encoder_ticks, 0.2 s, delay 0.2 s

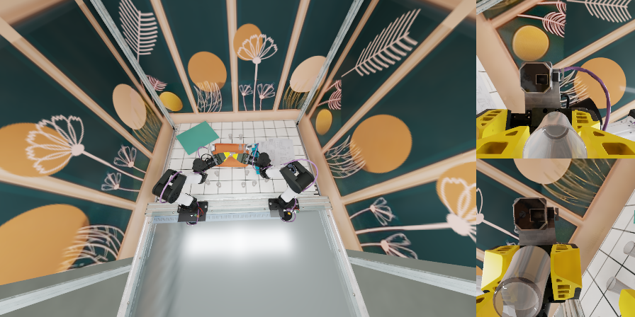R joints 38 93 29 72 -38 66, 266 8 216, 29 95 11, 50 -5 -86, 70. L joints -26 86 21 81 40 -74, 267 51 240, 37 -90 22, -50 1 87, 31. Camera -167 -11 946, 49 0 -87, -3 -100 -2
2477,3101,2382,2866,1619,2795,70,1747,3023,2291,2972,2500,1208,31

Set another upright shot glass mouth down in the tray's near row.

2483,3097,2392,2914,1635,2793,70,1748,3030,2298,2974,2503,1209,18
